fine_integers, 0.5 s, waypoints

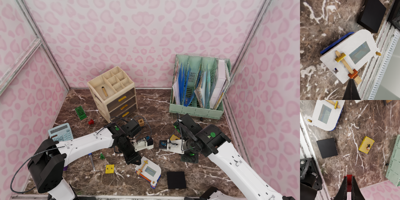R 173 -187 231, 23 12 -97, 97 -12 21, 9. L 165 10 110, -27 -42 -87, -82 -37 44, 0. Camera -103 -57 912, 63 2 -77, 1 -100 -1
17300,-18678,23125,22744,20343,3824,933,16549,998,11031,22414,-13547,-262,0

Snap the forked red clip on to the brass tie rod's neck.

14124,-15257,24197,14633,26267,4737,0,16551,994,11034,22413,-13548,-260,0
